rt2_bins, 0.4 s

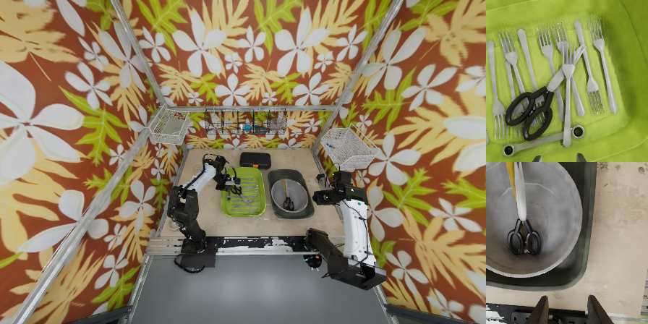R 184 -335 203, 35 4 -94, 8 -100 -1, 35. L 294 151 118, -5 -37 -93, -98 22 -4, 32. Camera -119 64 893, 63 0 -78, -1 -100 0

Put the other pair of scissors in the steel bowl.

0 128 128 128 128 128 127 161 128 128 128 129 129 128 172
